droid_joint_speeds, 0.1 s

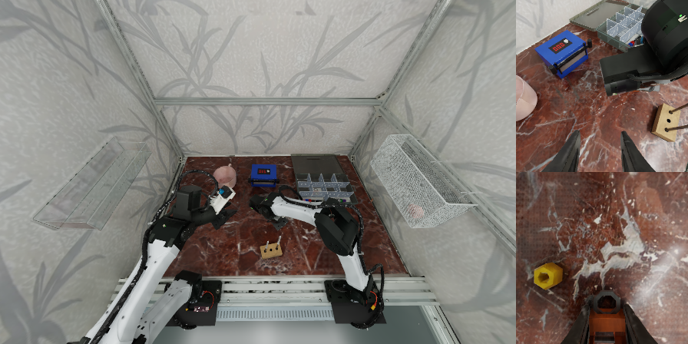R joints 52 125 90 -61 23 108, 287 -48 16, 23 -31 -92, -82 -58 -1, 28. L joints -13 52 49 -38 31 25, 247 161 224, 51 -64 -57, -78 -63 0, 36. Camera -45 55 798, 63 1 -77, 0 -100 -1

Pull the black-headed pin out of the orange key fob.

[0.00, -0.03, -0.04, 0.04, 0.01, -0.09, 0.73, 0.02, 0.01, 0.00, 0.02, 0.04, 0.04, 0.60]
